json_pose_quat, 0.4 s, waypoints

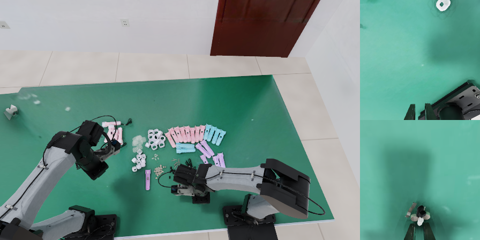R 89 -125 13, -1 -3 -100, 100 -8 -1, 11. L 171 255 145, -1 0 -100, -71 -70 1, 12. Camera -85 -31 900, 52 -3 -85, -7 -100 0
{"right": {"position": [0.089, -0.125, 0.013], "rotation": [0.005, 0.736, 0.677, -0.013], "gripper": 0.011}, "left": {"position": [0.171, 0.255, 0.145], "rotation": [0.002, 0.923, -0.384, -0.005], "gripper": 0.012}}

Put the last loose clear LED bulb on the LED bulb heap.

{"right": {"position": [0.090, -0.130, 0.015], "rotation": [0.013, 0.737, 0.676, -0.018], "gripper": 0.000}}
